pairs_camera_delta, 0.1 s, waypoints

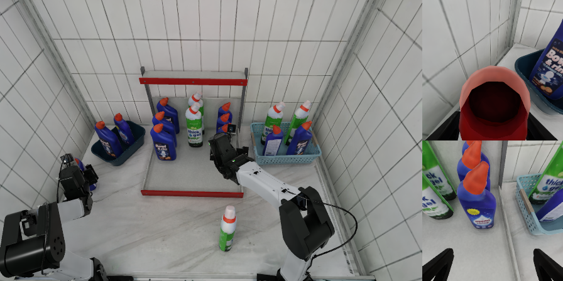R 74 34 911, 14 -26 96, 99 11 -12, 91. L -523 119 918, -48 -37 79, 85 -40 34, 65. Camera 900, 0 -65 -76

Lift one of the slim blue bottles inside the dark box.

R: position x=+0 y=+9 z=-21 rotation rx=+0.9 ry=-5.1 rz=-5.3 grip=+1 | L: position x=-2 y=-9 z=-1 rotation rx=+0.8 ry=-0.3 rz=+0.3 grip=-1
